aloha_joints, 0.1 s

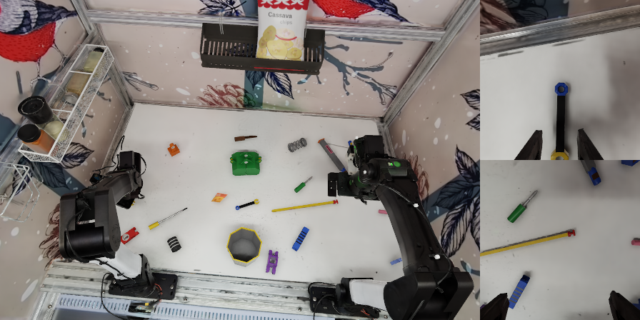R joints 5 79 75 -70 2 5, 285 -288 194, 26 0 -96, 0 -100 0, 89. L joints 14 93 45 -28 -27 -63, 272 450 36, 9 50 -86, 98 -18 0, 30. Camera -92 14 935, 53 3 -85, 8 -100 1
[0.242, 1.619, 0.791, -0.485, -0.469, -1.094, 0.33, 0.094, 1.376, 1.316, -1.220, 0.035, 0.086, 1.00]

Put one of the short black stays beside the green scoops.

[0.251, 1.653, 0.760, -0.414, -0.445, -1.061, 0.34, 0.094, 1.376, 1.316, -1.220, 0.035, 0.086, 1.00]
